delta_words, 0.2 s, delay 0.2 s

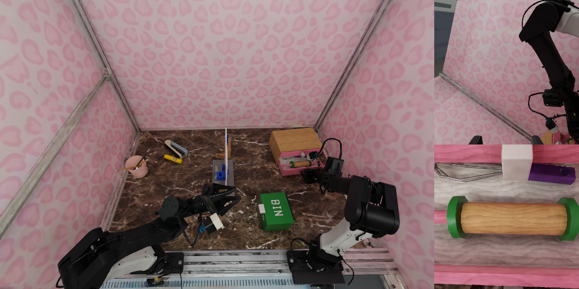R 437 829 496, -11 73 68, 99 2 13, 40. L 44 544 250, 92 -37 10, 38 83 -41, 38. Camera 873, -1 77 64, 100 2 0

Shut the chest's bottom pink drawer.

R right 1 up 3 away 54 tipaway 1 cw 2 tipright 1 open 1 L right 0 open 1
